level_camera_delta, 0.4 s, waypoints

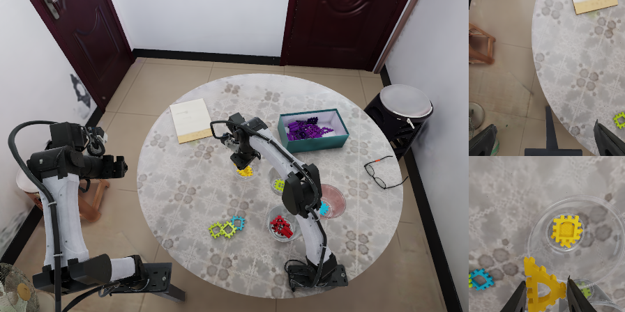R 20 840 527, -10 99 10, 65 -2 76, 38. L -397 661 401, 1 88 47, 100 -3 4, 92. Camera 980, -1 83 56, 100 2 0

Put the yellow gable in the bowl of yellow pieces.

R513550531497496500483 L500500500500500500500
